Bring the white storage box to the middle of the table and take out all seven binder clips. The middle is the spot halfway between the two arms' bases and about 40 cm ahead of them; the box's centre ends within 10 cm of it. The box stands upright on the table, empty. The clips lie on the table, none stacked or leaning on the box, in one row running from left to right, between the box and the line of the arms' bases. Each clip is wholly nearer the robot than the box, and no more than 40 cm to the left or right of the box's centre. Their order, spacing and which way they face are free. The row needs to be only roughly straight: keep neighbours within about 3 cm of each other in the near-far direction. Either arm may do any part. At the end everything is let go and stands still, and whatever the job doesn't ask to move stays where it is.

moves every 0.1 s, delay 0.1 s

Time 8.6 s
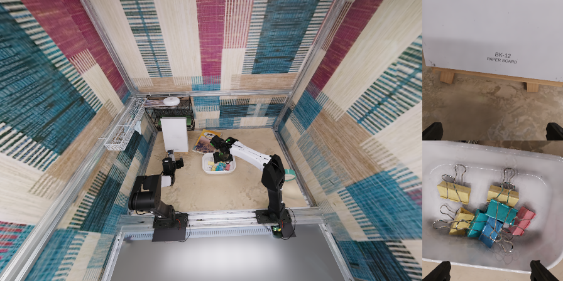C551 R513693359493598521599504517069 L428706373492547588599497511089

R501486494499498504500
R501491497499499503500
R501497498
hold
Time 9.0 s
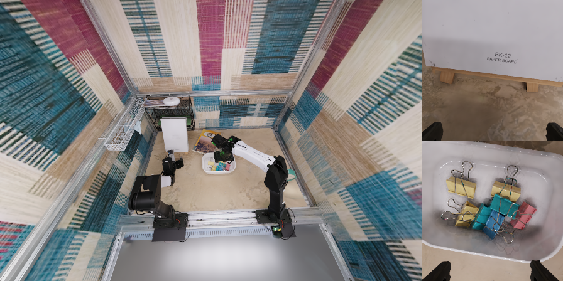C551 R514689357488597520598508518069 L428706373492547588599497511089

R499502500
R499502501
R499502501
R499502501
R499502501
R499502501
R499502501
R499502501
R499502501
R499502501
R499502501
R499502501
R500502501
R500502501
hold
R501505509501503500477
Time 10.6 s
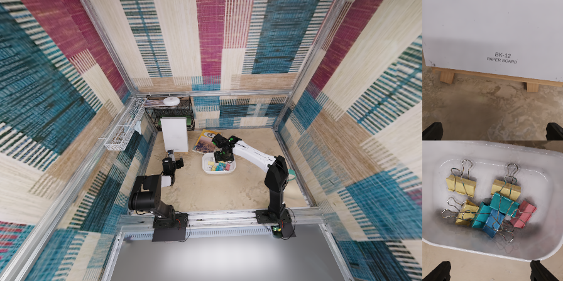C551 R514689357488597519598508518069 L428706373492547588599497511089

R502509517501505499477
R505515531502512499486
R507518543503519500500
R505522547505521501500
